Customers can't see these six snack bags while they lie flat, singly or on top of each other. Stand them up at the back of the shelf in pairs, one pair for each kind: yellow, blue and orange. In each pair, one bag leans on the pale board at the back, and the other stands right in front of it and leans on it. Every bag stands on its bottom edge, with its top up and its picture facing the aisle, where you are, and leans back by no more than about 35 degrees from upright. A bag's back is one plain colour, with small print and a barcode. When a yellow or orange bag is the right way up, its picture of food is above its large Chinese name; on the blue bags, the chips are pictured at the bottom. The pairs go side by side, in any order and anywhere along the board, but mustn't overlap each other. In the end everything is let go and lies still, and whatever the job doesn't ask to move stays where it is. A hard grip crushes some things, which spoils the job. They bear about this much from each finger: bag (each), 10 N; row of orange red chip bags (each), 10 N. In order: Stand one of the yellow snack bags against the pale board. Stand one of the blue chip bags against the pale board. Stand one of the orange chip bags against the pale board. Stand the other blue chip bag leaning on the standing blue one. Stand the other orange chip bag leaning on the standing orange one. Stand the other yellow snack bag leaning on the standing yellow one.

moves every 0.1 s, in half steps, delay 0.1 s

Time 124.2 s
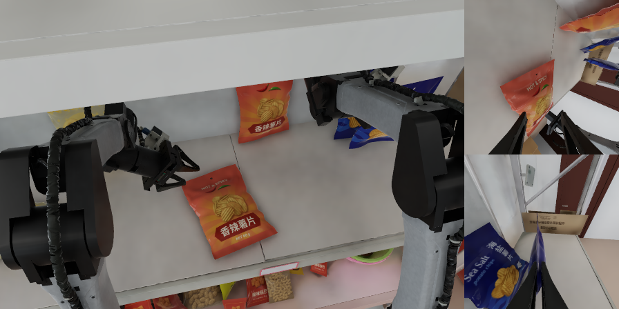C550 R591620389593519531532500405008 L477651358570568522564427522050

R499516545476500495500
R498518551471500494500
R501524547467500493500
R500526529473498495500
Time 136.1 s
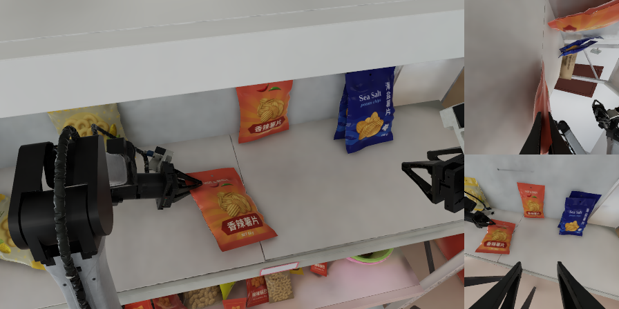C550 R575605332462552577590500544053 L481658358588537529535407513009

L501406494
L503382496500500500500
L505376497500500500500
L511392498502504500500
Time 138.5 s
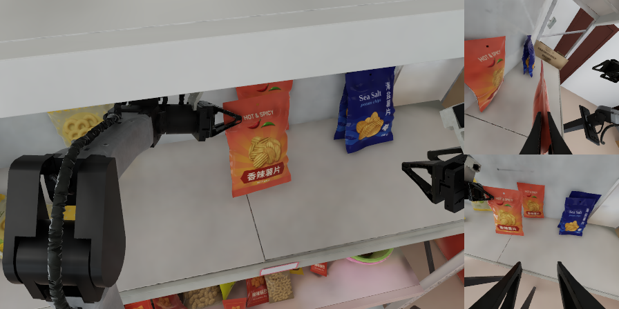C550 R575605332463552577590500544053 L505616369593523527535458416009

L543510549560514506500
L545504552560514506500
L544494554556512503500
L537490550553510502500
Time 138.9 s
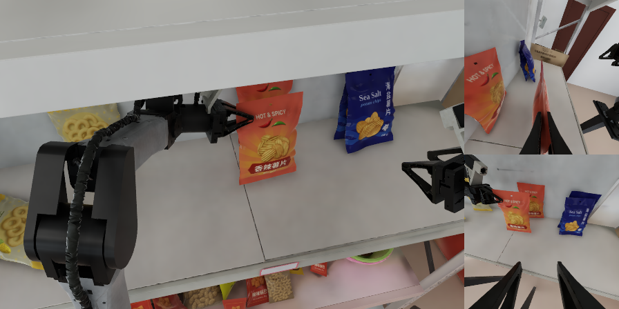C550 R575605332463552577590500544053 L512618374595519524528478407009

L527494548540506502500
L518500544532504502500
L512506541524502501500
L511510539520502502500
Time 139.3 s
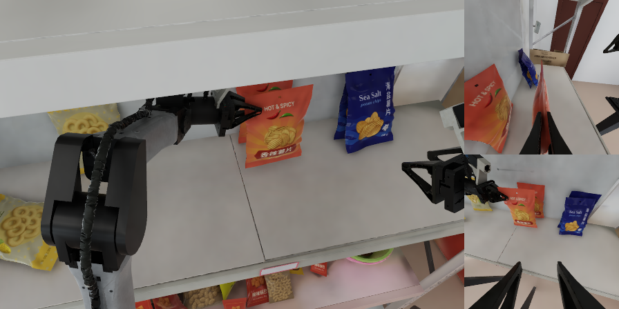C550 R575605332463552577590500544053 L515617378596516524525492404009

L511512537518502502500
L511510537518502502500
L509510534516502501500
L509510528514500501500
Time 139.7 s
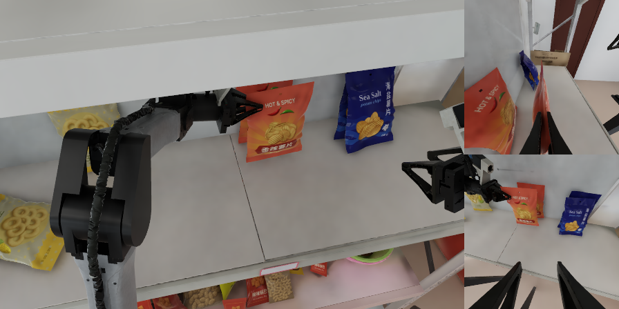C550 R575605332463552577590500544053 L516617381596515523524496403009

L507510524512500500500
L506508520510500502500
L507510518508498502500
L507512518508498502500
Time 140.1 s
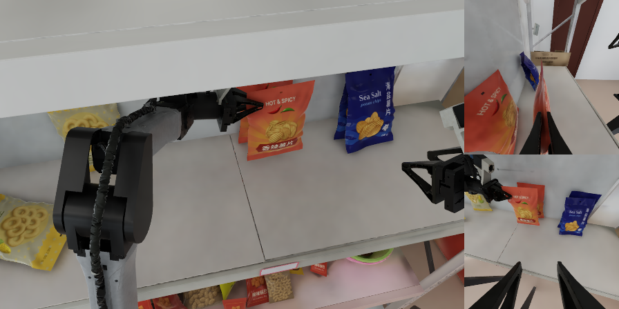C550 R575605332463552577590500544053 L516617382596515523524498403009

L507514518506498501500
L505512517
L501506515
L500498510
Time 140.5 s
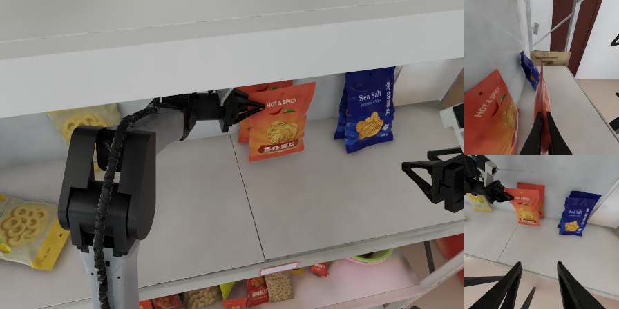C550 R575605332463552577590500544053 L517619383596515523523499403009

L498494508
L499496504
hold
hold
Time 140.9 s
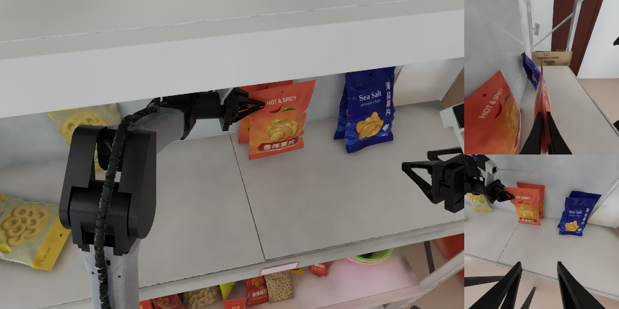C550 R575605332463552577590500544053 L517618384596515524524502403009

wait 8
L499502504
L498504508498498500500
L494510521494496499500
L491516535492494498500
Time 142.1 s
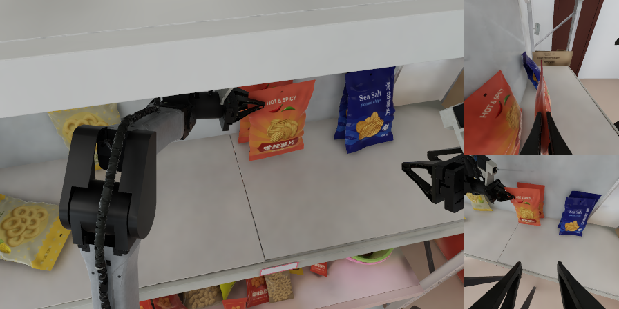C550 R575605332463552577590500544053 L517618384596515524524502403009

L488522549490492498500
L485528554488490498500
L483528556486490497500
L478526559487488495500
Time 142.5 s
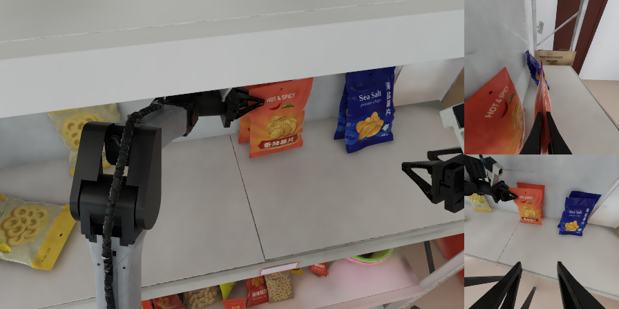C550 R575605332463552577590500544053 L517621390596515526526498403009

L477524557489488496500
L475526554489488496500
L478526538492490498500
L482526527494492499500
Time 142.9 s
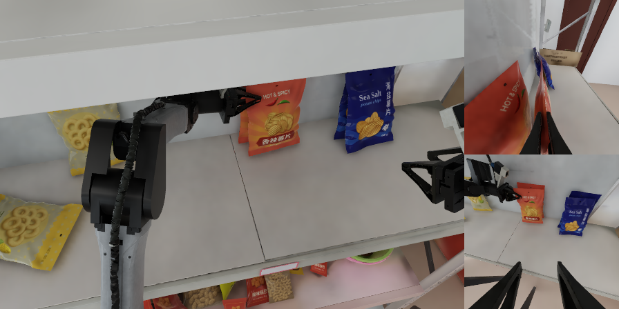C550 R575605332463552577590500544053 L516626398595515529530493405009

L484518517496494499500
L485512513
L485510513498496498510
L485510513498496498510
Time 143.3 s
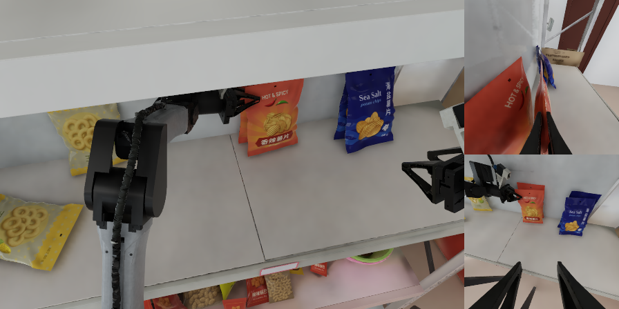C550 R575605332463552577590500544053 L516626398594515530531492405010

L485512513498496500520
L485516513496496499514
L485516513496492499506
L490512510496488499500
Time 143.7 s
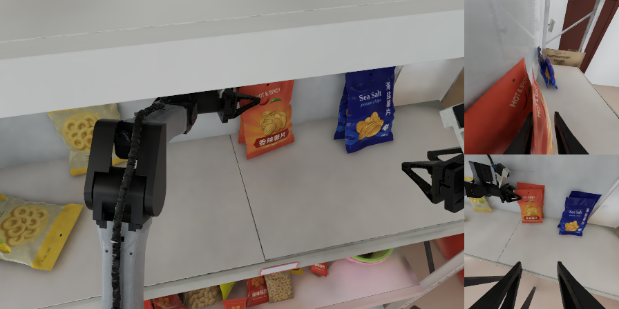C550 R575605332463552577590500544053 L514627400594514531532493406031

L483506503496482499500
L473508493496476501500
L457498481498470502500
L442466476506466501500
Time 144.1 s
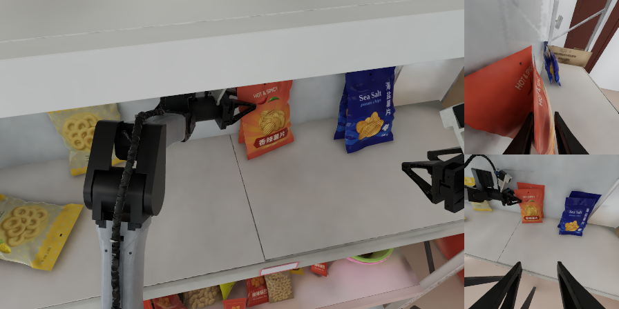C550 R575605332463552577590500544053 L512634400591517537540487409031

L435438467514464501500
L435430459516464501500
L448436443514464501507
L459442431512462502507
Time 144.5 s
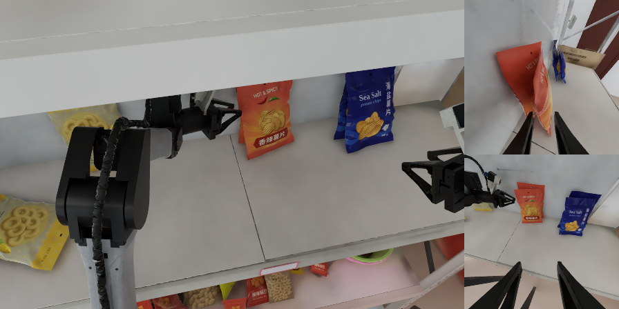C550 R575605332463552577590500544053 L502632393583518552555487417032

L472450444512470502500
L477448442512470502509
L481452441510470500509
L483462431506470501505
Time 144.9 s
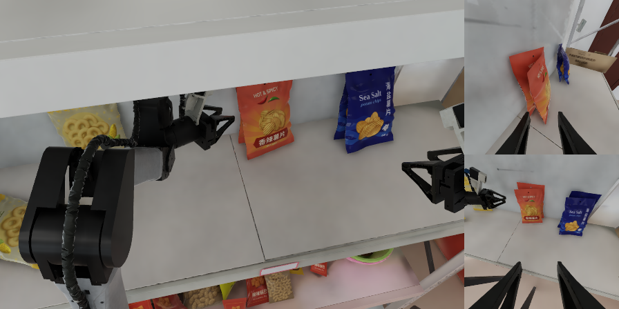C550 R575605332463552577590500544053 L497627383574518565567489427044

L491462453508478500500
L495464462508480500508
L493474464506482499508
L494480458504484501505
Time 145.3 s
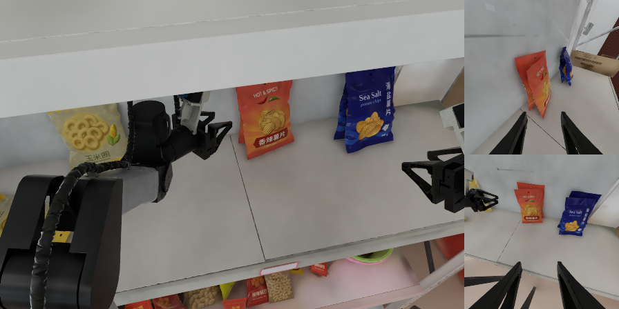C550 R575605332463552577590500544053 L494624376566517573575490435051

L495474462506486499500
L498474469506490499500
L498482471504490499500
L497484473504492501500
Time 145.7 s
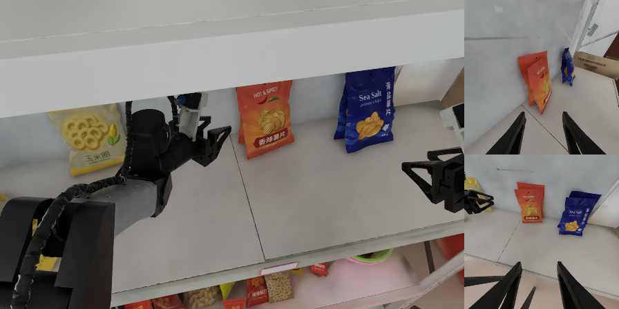C550 R575605332463552577590500544053 L493622372561517577579491439054

L500484471504492501500
L500482471504492501500
L501486474504494501500
L502492478
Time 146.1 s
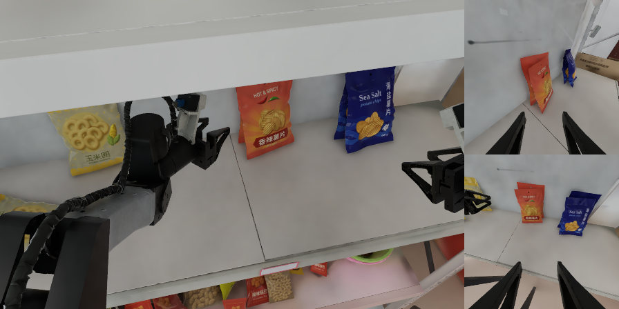C550 R575605332463552577590500544053 L492620369558516580581492442054

L503496482
L505496485
L505494485
L505494485
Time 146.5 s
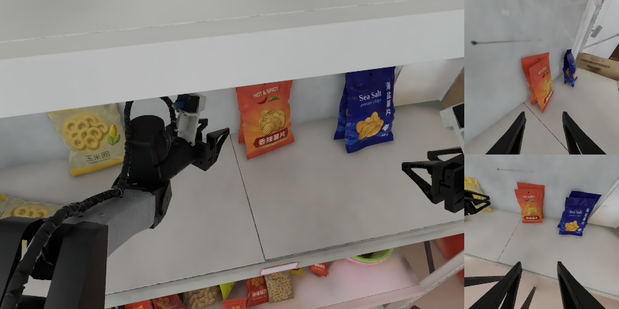C550 R575605332463552577590500544053 L492621369557516580582492443054

L505494485
L504492489
L501494494
hold
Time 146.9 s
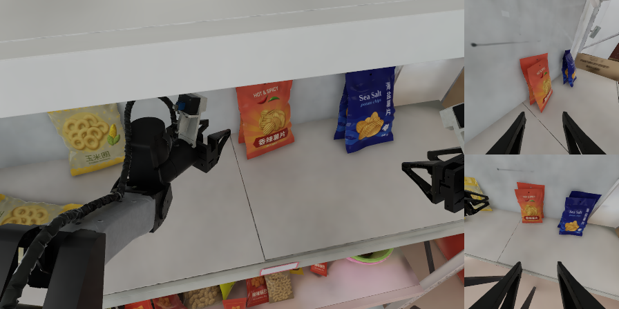C550 R575605332463552577590500544053 L493619367557515580582493443054

hold
hold
hold
hold
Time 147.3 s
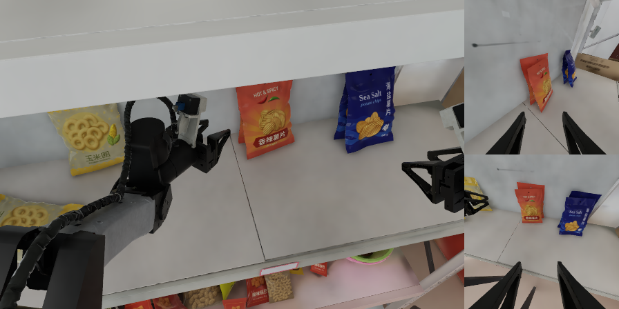C550 R575605332463552577590500544053 L493620367557515581582492443054

L491504496498496502500
L481508492495492505500
L454516483491480513500
L433524477486470518500
L416536471483462525500
L403544473478458530500
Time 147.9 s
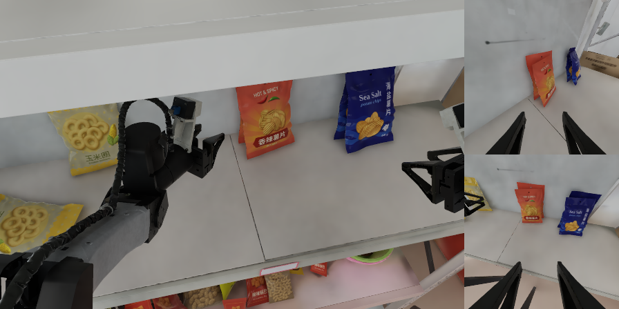C550 R575605332463552577590500544053 L488620363550519585587494450054

L426546481481468525500
L422550481477468526500
L417556475474468529500
L431544478479474524500
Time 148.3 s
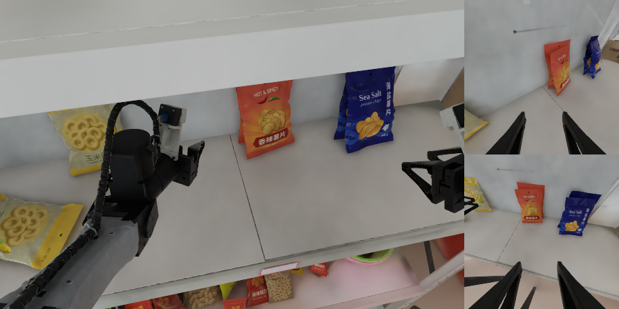C550 R575605332463552577590500544053 L476624359530532590595503468054

L428542473478472528500
L422546470474470529500
L433542477477476524500
L426540473474474528500
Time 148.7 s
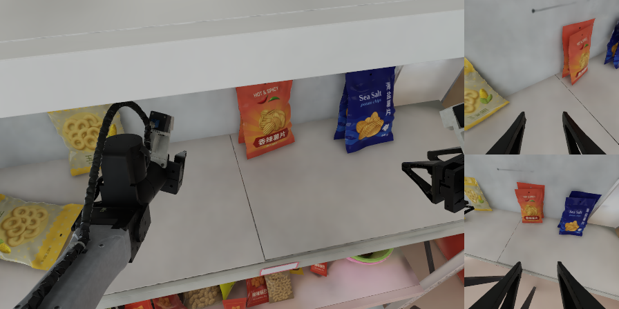C550 R575605332463552577590500544053 L467627356516541590597511478054

L420540470473472531500
L433528477478478526500
L427522475478476528500
L422522472476474530500
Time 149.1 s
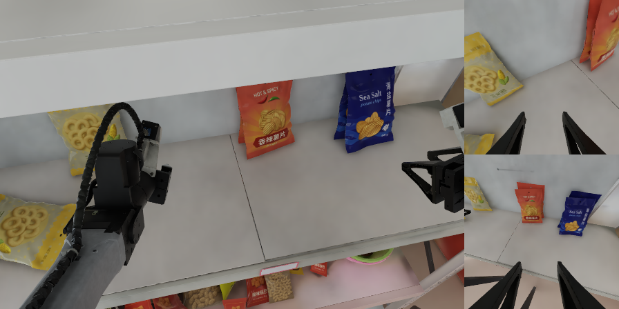C550 R575605332463552577590500544053 L457634351498553585597521489054

L409520468471470535500
L403518466468470537500
L401516466466470538500
L401522464464472538500
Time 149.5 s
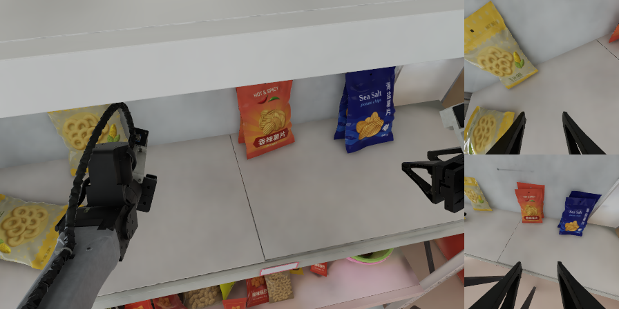C550 R575605332463552577590500544053 L446637347480561577594534498054

L404530461460472537500
L404532459456472536500
L406528461456474536500
L404524461456474536500
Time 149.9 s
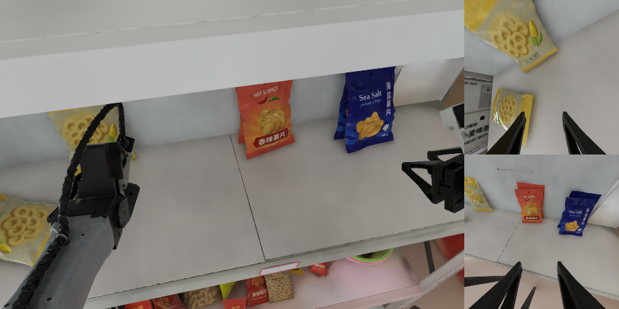C550 R575605332463552577590500544053 L433642342460568561587549503054

L404522459454476536500
L406522459453476533500
L432512470464482526500
L438510471467484522500
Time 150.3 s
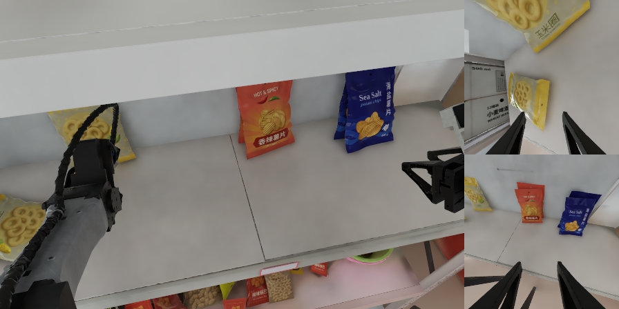C550 R575605332463552577590500544053 L420647336443571541578562501054

L440508472469486520500
L438508473469484520500
L453506480475488515500
L461504482477490512500
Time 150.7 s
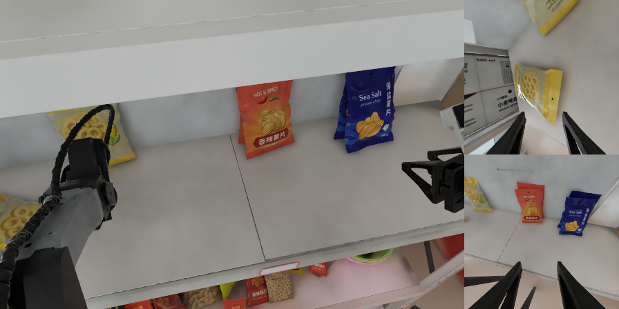C550 R575605332463552577590500544053 L413649333434570528572569498054

L462502484480490510500
L462504484480490510500
L466506485480492508500
L470504486482492509500
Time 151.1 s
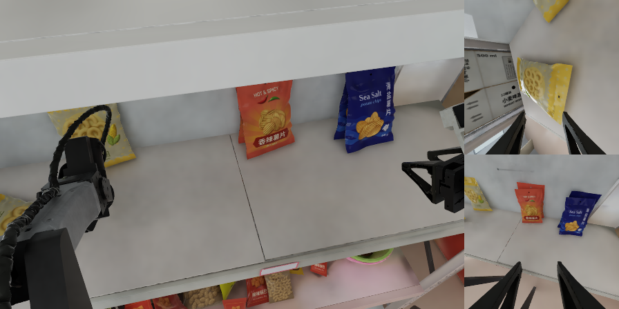C550 R575605332463552577590500544053 L408650331430569520569572495054

L470502486482492509500
L470502486482492509500
L470504486482492507500
L476502487485494505500
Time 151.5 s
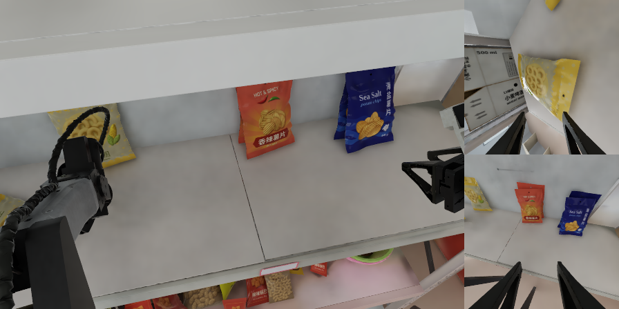C550 R575605332463552577590500544053 L406651330428567515567574493054

L484502491489496504500
L487500493491496502500
L487500493491496502500
L489500494491496502500
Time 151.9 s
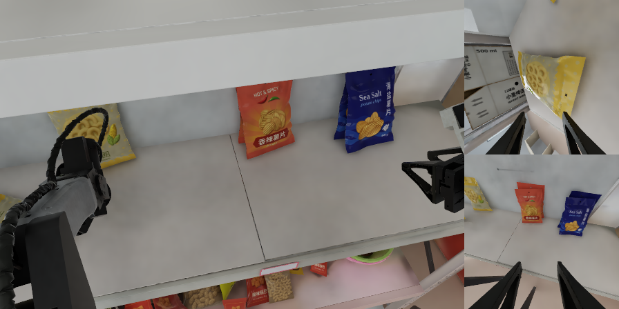C550 R575605332463552577590500544053 L405651329427567513567574492054

L489500496491496502500
L491502496494498501500
L493502495
L497500495
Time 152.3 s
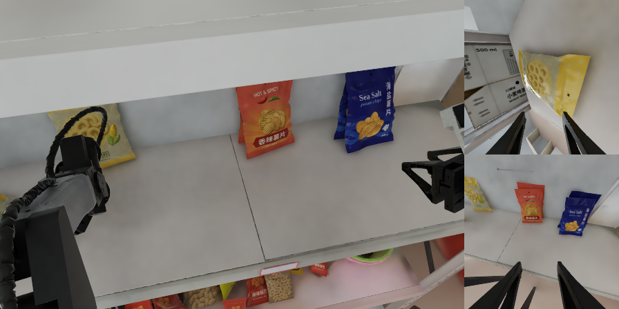C550 R575605332463552577590500544053 L404651329426567511566574491054

hold
hold
hold
hold
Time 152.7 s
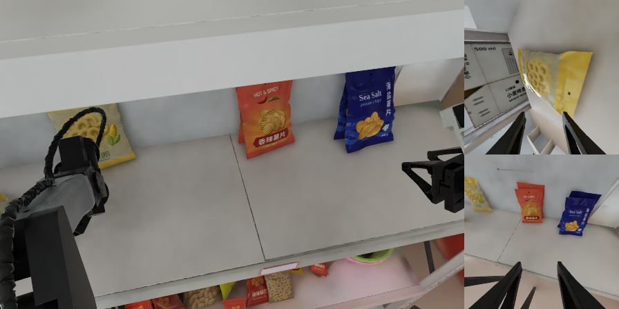C550 R575605332463552577590500544053 L403651329426567510566574490054

L504504501501500506500
L506510501502500511500
L515526499503500525500
L524546494503502535500
L528554491506500544500
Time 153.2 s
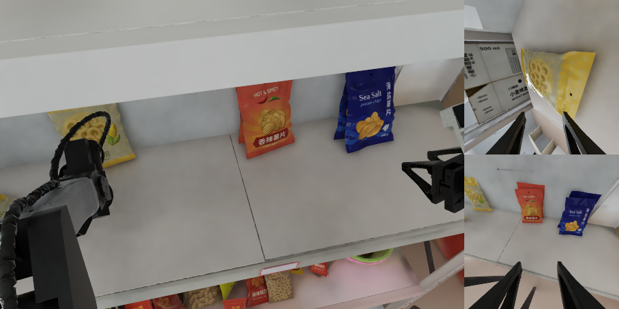C550 R575605332463552577590500544053 L404653328422562510561578489054

L523544496513496547500
L513528505520494545500
L509520508525492540500
L501518504525492527500
